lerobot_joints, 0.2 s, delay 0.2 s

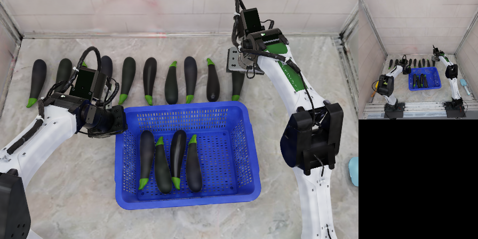R joints 14 142 133 -59 8 19, 560 -187 91, 40 -4 -92, 11 99 0, 61. L joints -14 98 68 -41 16 -23, 356 164 98, 23 -35 -91, -5 93 -37, 13. Camera 0 7 883, 43 0 -90, -1 -100 0
{"right_j1.pos": 13.7, "right_j2.pos": 142.0, "right_j3.pos": 133.2, "right_j4.pos": -58.6, "right_j5.pos": 7.5, "right_j6.pos": 18.6, "right_grip.pos": 66, "left_j1.pos": -14.0, "left_j2.pos": 98.2, "left_j3.pos": 68.5, "left_j4.pos": -41.0, "left_j5.pos": 16.2, "left_j6.pos": -23.5, "left_grip.pos": 14}

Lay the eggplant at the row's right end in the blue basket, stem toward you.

{"right_j1.pos": 13.5, "right_j2.pos": 144.0, "right_j3.pos": 129.4, "right_j4.pos": -52.3, "right_j5.pos": 7.5, "right_j6.pos": 18.6, "right_grip.pos": 66, "left_j1.pos": -14.0, "left_j2.pos": 98.2, "left_j3.pos": 68.5, "left_j4.pos": -41.0, "left_j5.pos": 16.2, "left_j6.pos": -23.5, "left_grip.pos": 7}
